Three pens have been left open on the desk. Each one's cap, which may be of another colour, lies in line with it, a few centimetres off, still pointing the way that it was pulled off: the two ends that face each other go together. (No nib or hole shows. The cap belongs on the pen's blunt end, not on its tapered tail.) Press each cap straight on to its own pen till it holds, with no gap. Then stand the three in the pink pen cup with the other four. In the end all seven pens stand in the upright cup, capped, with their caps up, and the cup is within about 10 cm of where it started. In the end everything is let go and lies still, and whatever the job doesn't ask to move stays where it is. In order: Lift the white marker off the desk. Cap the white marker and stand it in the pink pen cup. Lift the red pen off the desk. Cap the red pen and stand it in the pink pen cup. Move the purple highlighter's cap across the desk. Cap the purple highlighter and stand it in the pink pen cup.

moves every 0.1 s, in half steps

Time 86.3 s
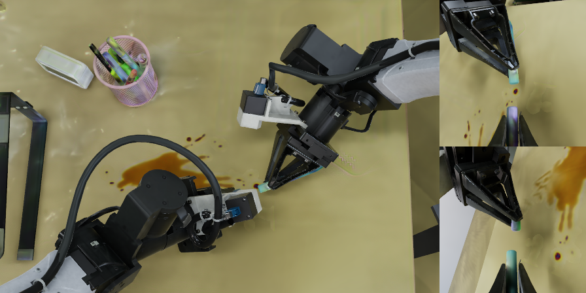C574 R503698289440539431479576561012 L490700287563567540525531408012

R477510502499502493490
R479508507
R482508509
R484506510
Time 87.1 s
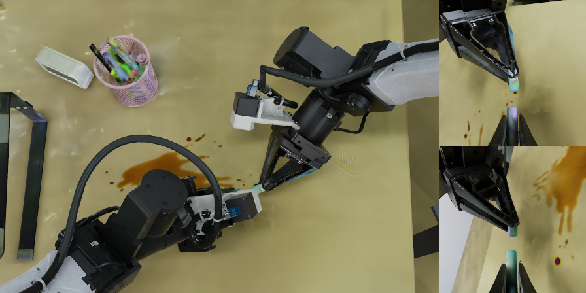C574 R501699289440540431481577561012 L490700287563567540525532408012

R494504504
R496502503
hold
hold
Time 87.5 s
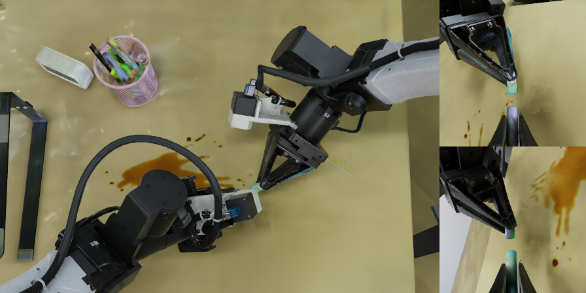C574 R500700289440541431482577562012 L490700287563567540525532408012

hold
hold
L499504502
L499506502
L499506502
L499506502
L499504502
L499506502
L499506502
L498506499
L498506499
L498504499
L498504499
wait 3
R495500497
R490500497
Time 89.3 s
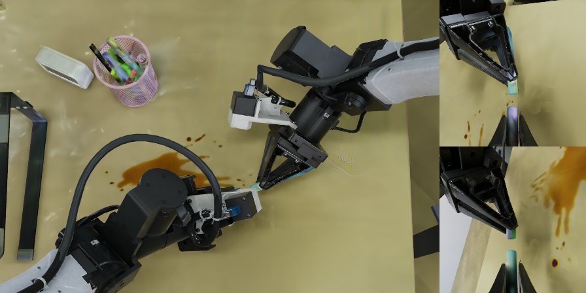C574 R500700289440541431481577562012 L490700287563567540525532408012

R491498496
R495500497
hold
hold
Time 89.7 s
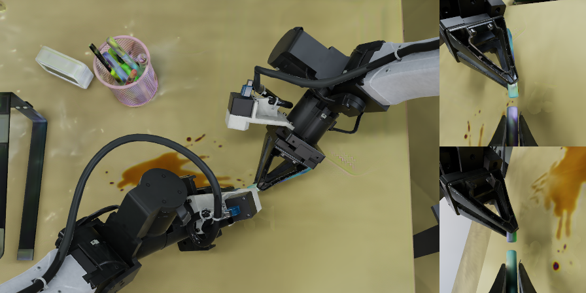C574 R499700289440541431482577561012 L490700287563567540525532408012

hold
R494500499
R488500497
R487500496 L501502498
R487500496 L503502499
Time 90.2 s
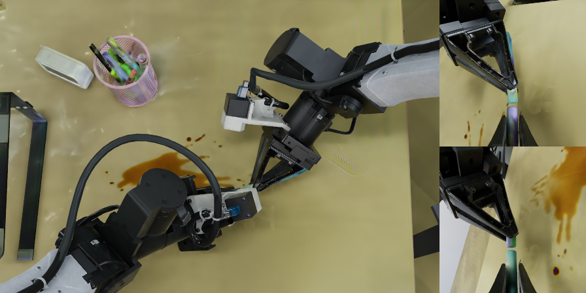C574 R498700289440541431481576562012 L490700287563567540525532408012

R484496497501500503490 L519488498501504494490
R479490497502498505490 L538472496504510487490
R472478493505496512490 L561448490506518478490
R463470489508494515490 L579428483507524472490
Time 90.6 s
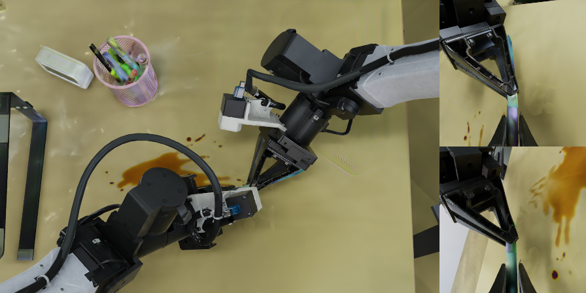C574 R496700289440541432482576562012 L490701288563566540525532409012

R458460486510492520490 L595406475509530464490
R452450485511490523490 L612386468511538459490
R450446484512490526490 L618376464513542455490
R448442483512488526490 L624366461514546453490
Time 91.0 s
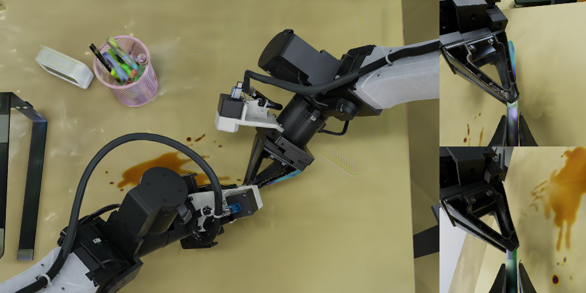C574 R495700289439541432480575563012 L491700288564565541526531409012

R500500500500500500490 L500500500500500500490
R500500500500500500490 L500500500500500500490
L508494497
L509494495
R502498496498500499490 L506494496502502501490
R507496495 L505494494501502503490
R507498495 L505494494
R507498495 L504492495
R505498494 L504492495
R507498495 L505492494
R507496495 L507492495
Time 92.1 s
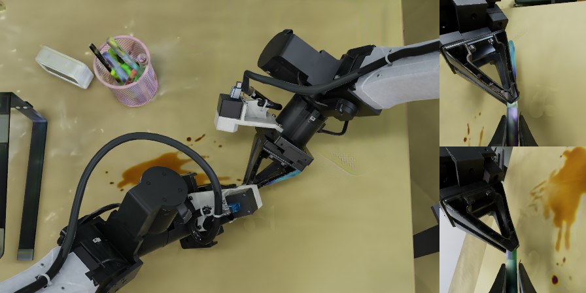C574 R495700289439541432481575563012 L491701288564566540526531409012

R507496495 L506492496
R507496495 L506492496
R507496495 L504492495
R506496496 L504492495
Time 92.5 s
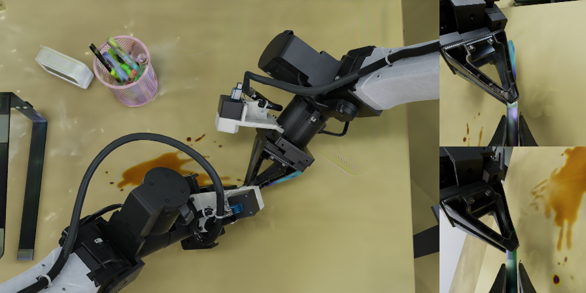C574 R495700288439541432481576562012 L491701288563566540526531408012

R504496497 L503492499
R503498499 L502494501
L502496501
hold
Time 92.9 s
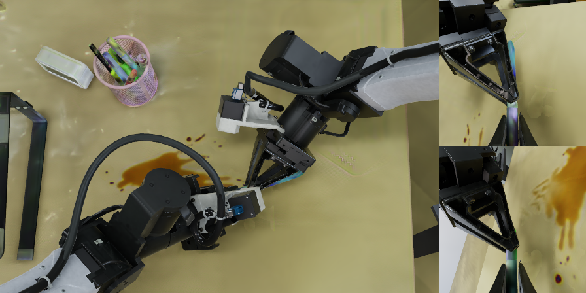C574 R496699288439540431481576562012 L491700288563566540525532409012

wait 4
R500500500498500499518
R500500500498500499518
R500500500498500499514
L501496503
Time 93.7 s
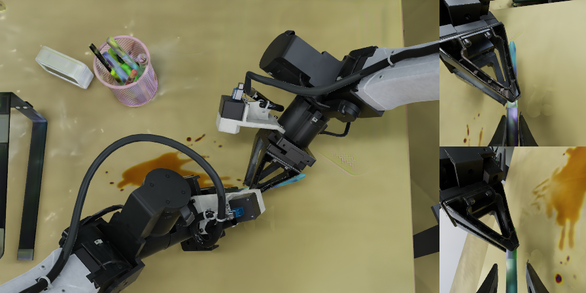C574 R496699288439540431481576562029 L491700287563566540524532408012

L501496503
L501496503
L501496503
L501496503
R497474516502502505500 L501496503
R491448531506506510500 L501496503
R493420555507512512500 L495462511506496496490
R494400580509520513500 L489428519513496495490
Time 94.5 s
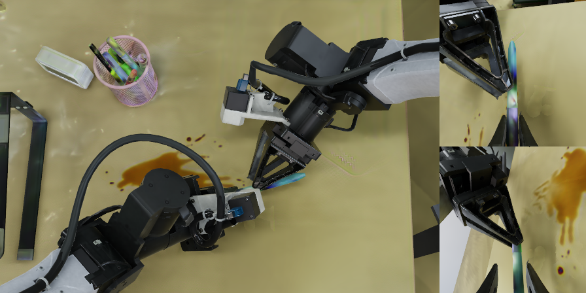C574 R497695289439540432483577561029 L491700287564566540524532408012

R495384587509522513506 L460404527522494509490
R495378582510520512506 L435398533530494526490
R522422537507514508508 L412404539538496545490
R547470499505508504506 L404408546545500558490
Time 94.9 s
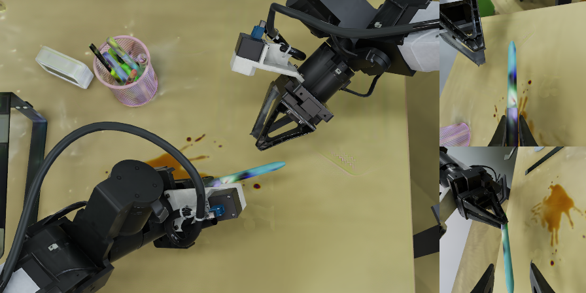C574 R500678300430539441487575565038 L482683288555569547521543412012

R557522466499502497509 L406412552548506570490
R552554457496498494506 L405418553548510579490
R535552466 L408436560541516589490
R521538475499498497500 L407452562534518595490
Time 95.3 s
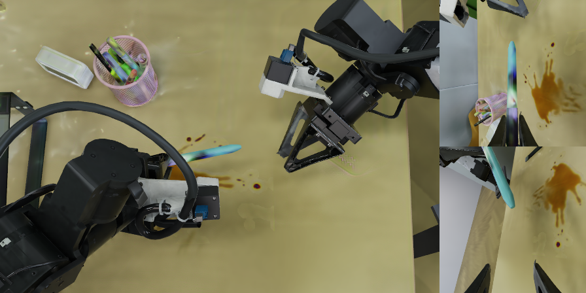C574 R508684294431540440489577563045 L470671293535575556499560420012

R509518487 L408454569528518598490
R504508493 L406462570521518602490
R499502497 L405464580517516602490
L404464587511514601490
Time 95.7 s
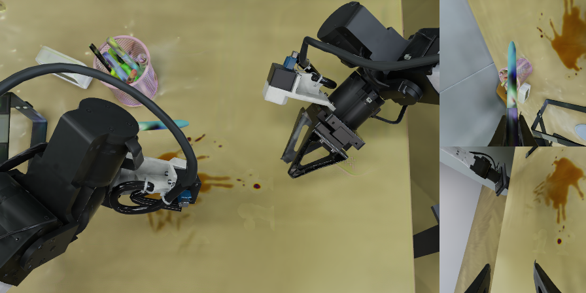C574 R509686293431540440489577563045 L456660303502577564461559430012

L408480602503510599490
L410494612496508598490
L418512609490504584490
L423522598487500572490
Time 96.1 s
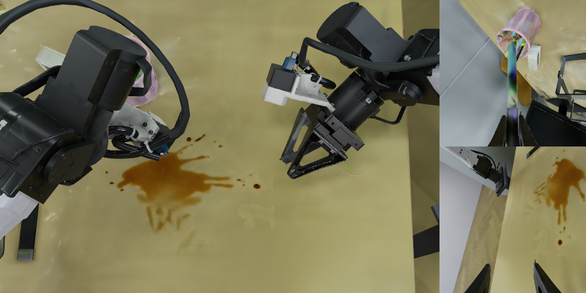C574 R509686293431540440488576563045 L445657320474572564439539431012

L439528570488498552490
L453534546489498537490
L469530523489498526490
L478524514492500521490
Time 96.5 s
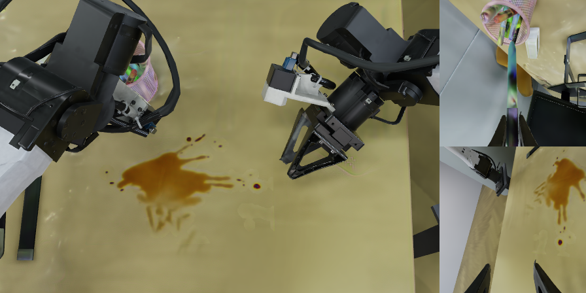C574 R509686293431540440488576564045 L440658327464570562435529429012

L484520510494500517490
L485520508493498514490
L485522508493498514490
L485522508494498513490
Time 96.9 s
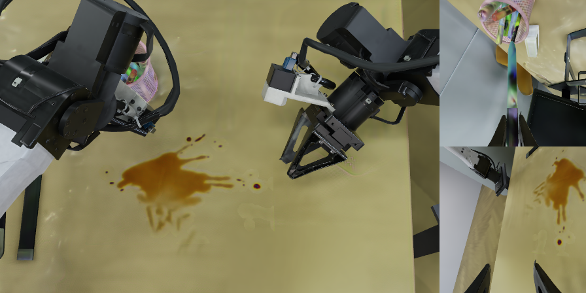C574 R509686293431540440489576564045 L439659327462569561434527429012

L486520506495498511490
L489512504496498507490
L496508500
L498506499
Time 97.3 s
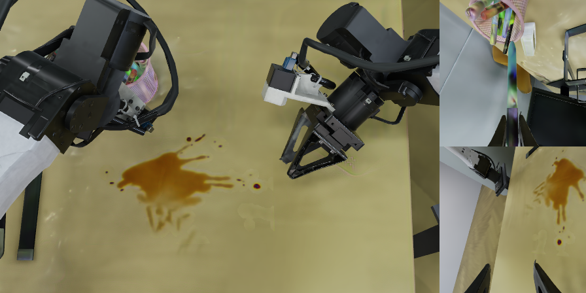C574 R509686293431540440489576564045 L438661328459569560434523428012

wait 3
L501510503497500501490
L504516506496500503490
L506536514492500507490
L509546522491500509490
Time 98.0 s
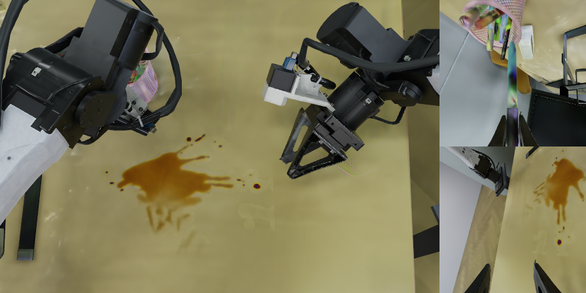C574 R509686293431540440489576564045 L438665329457570557434518428012

L511556523491500509490
L510560520491500509490
L510560520494500508490
L513562520496500507490
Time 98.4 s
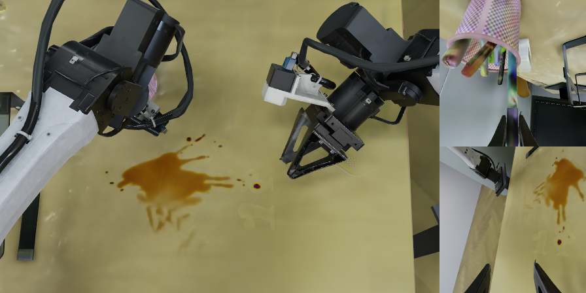C574 R509686293431540440489576564045 L439675332453571553433510427012

L510560516497500505490
L505560512
L505550504
L501542498
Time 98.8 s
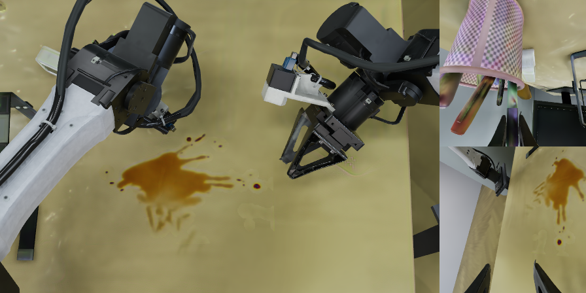C574 R509686293431540440489576564045 L440684335452570553433509426012

L500528496
L500518496
L500514496
L500512496
L500512496
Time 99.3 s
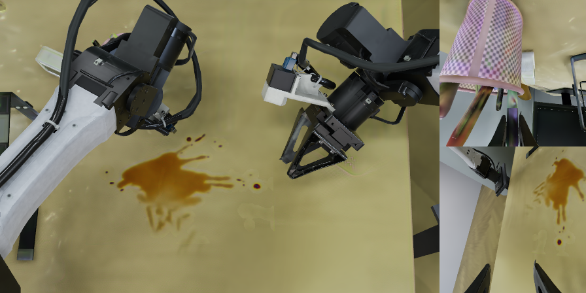C574 R509686293431540440489576564045 L440685335451570552433509426012

L502512496
L502510496
L502506496
L501504498
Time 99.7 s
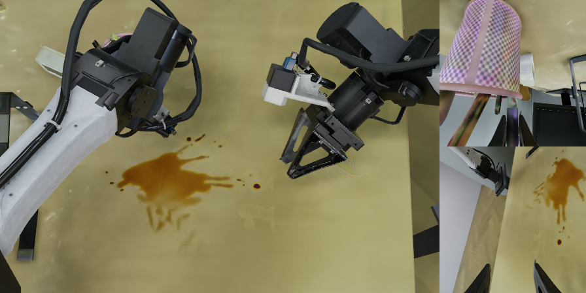C574 R509686293431540440489576564045 L440687334451570552433508426012

hold
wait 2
L500500500499500502514
L500502500499500502511
L500500500500498500508
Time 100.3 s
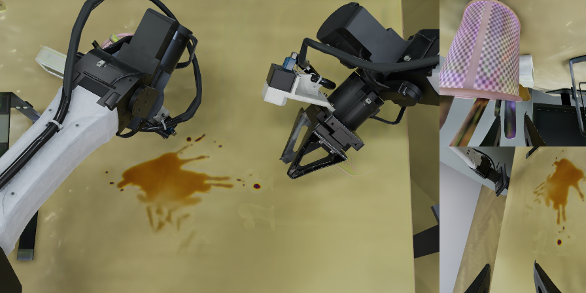C574 R509686293431540440489576564045 L440687334451570552433507426023

hold
L500496500
L501494503
L501494503
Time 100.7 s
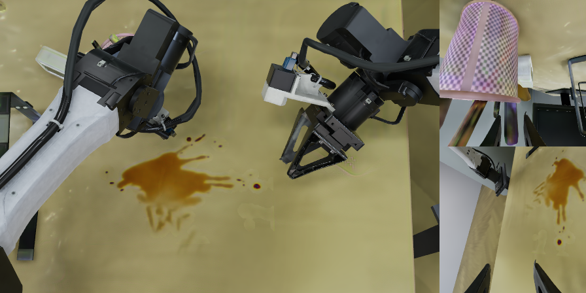C574 R509686293431540440489576564045 L440688334450570551433506426023

L503494504
L507456504507500495500
L513420502513502491500
L509404478510504494507
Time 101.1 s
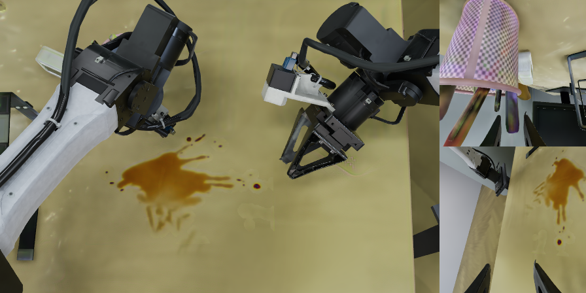C574 R509686293431540440489576564045 L440685334450570551433506426024

L502394450507506495507
L499394433509508495515
L493404428510508494512
L489442437504506497511
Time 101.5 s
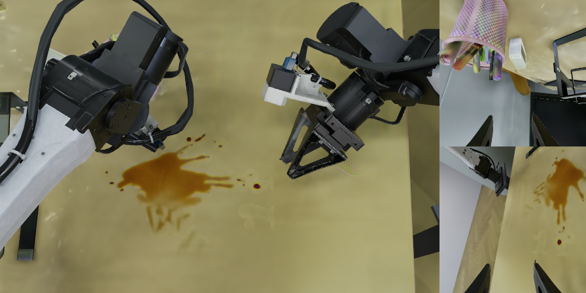C574 R509686293431540440489576564045 L439671325453570553430507429042

L488472452500504500506
L494488471
L497490479
L499484484
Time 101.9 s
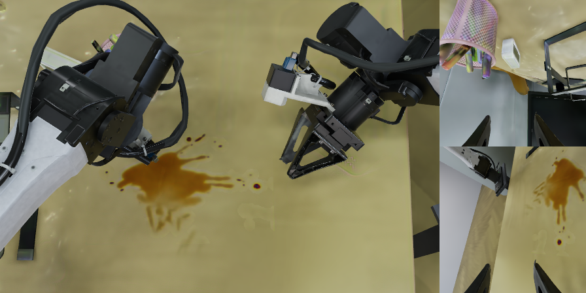C574 R509686293431540440489576564045 L438671322452570552430505429046

L498482486
L499482484
L501482489
L501488494
